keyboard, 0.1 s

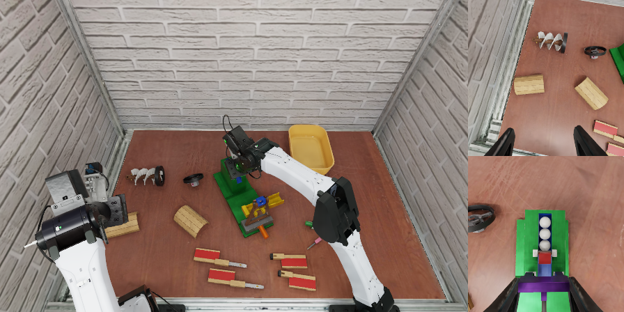R 14 773 576, -20 87 45, 91 -2 42, 51. L -310 617 335, -13 78 61, 98 1 20, 59. Camera 901, 0 77 63, 100 0 0

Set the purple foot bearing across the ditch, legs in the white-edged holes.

R> x41 L> x1
